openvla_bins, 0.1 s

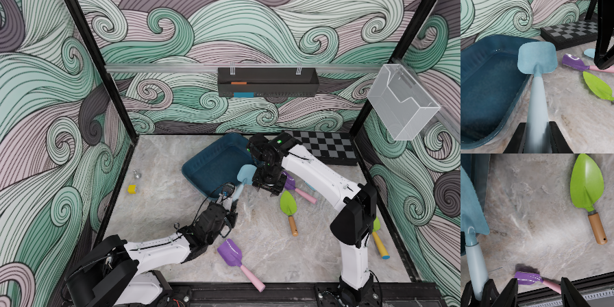R 123 132 812, -5 63 78, 91 35 -22, 46. L 8 171 834, 43 -39 81, 89 35 -30, 24. Camera 884, 0 -65 -76

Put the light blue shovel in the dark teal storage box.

144 138 135 124 121 116 127 122 112 142 119 127 136 0
